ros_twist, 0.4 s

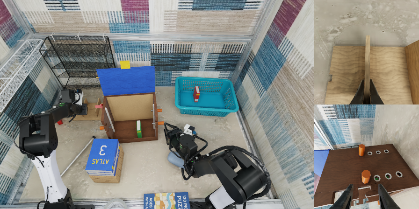R 344 -116 126, 88 45 -17, -18 -1 -98, 40. L 540 365 34, 61 0 -79, 0 -100 -1, 6. Camera -115 -61 876, 63 -1 -78, -2 -100 0

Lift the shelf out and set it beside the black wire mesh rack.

right_twist: {linear: {x: 0.000, y: 0.000, z: 0.000}, angular: {x: 0.00, y: 0.00, z: 0.00}}
right_gripper: {position: 0.041}
left_twist: {linear: {x: -0.003, y: 0.000, z: -0.004}, angular: {x: 0.01, y: 0.02, z: 0.01}}
left_gripper: {position: 0.034}
